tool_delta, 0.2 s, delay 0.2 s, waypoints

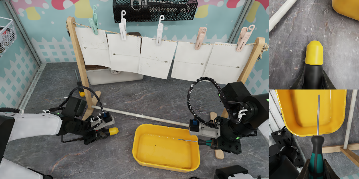R 265 548 247, -12 99 9, 26 -5 97, 24. L -131 683 355, 61 77 20, 29 1 -96, 30. Camera 698, 0 75 67, 100 0 0

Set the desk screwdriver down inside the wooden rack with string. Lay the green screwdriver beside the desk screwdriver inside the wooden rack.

R598489509513512487476 L496506503498498498531
